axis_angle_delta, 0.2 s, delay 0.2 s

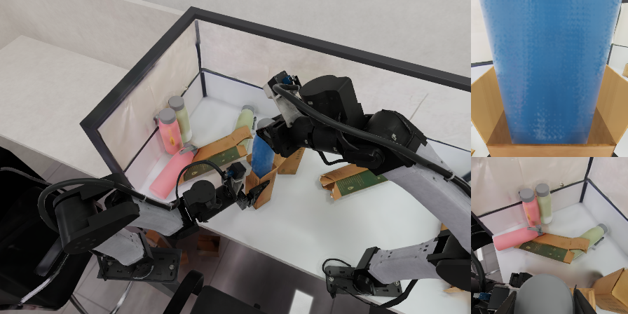R 230 -12 370, 55 60 -58, 71 -70 -5, 43. L 225 -4 167, 63 -77 -2, -77 -63 0, 62. Camera -156 34 845, 54 3 -84, 7 -100 0

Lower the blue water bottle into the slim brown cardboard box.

right position: 0.1 0.0 -7.6; rotation: -0.74 0.58 -0.34 9.2; gripper: 4.0
left position: 0.0 0.0 0.0; rotation: 0.41 -0.39 -0.83 0.2; gripper: 5.9
